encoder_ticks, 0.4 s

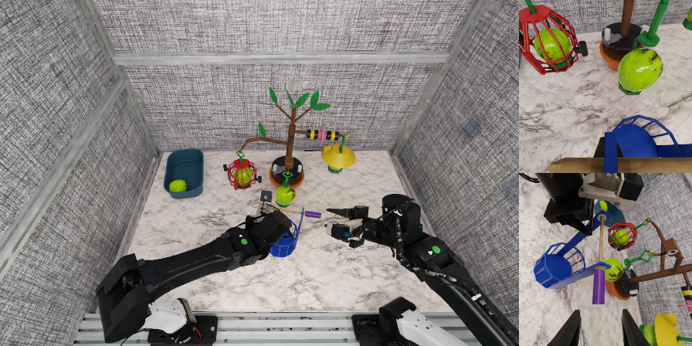R joints 24 47 49 -31 -26 -64, 225 -122 271, 54 72 -44, 71 -11 69, 40. L joints -57 79 55 -21 -39 -32, 282 54 189, 82 -13 -55, -16 -99 0, 4. Camera -123 70 887, 64 0 -77, 0 -100 -1
2320,2583,2601,1699,1749,1320,40,1395,2945,2670,1810,1608,1683,4

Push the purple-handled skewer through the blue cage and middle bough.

2326,2587,2598,1710,1756,1328,40,1395,2945,2670,1810,1608,1683,0
